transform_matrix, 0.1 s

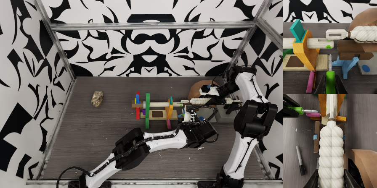R 405 -295 166, 5 56 -83, 100 4 9, 39. L 318 -166 138, 90 0 -43, 1 -100 1, 13. Camera -126 59 882, 63 0 -78, 0 -100 0
right matrix: -0.078 0.996 0.053 0.405 0.830 0.036 0.557 -0.295 0.552 0.087 -0.829 0.166; gripper: 0.039
left matrix: 0.434 0.006 0.901 0.318 0.010 -1.000 0.001 -0.166 0.901 0.009 -0.434 0.138; gripper: 0.013

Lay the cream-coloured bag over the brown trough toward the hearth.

right matrix: -0.076 0.995 0.057 0.405 0.821 0.030 0.570 -0.295 0.566 0.090 -0.820 0.159; gripper: 0.023
left gripper: 0.000
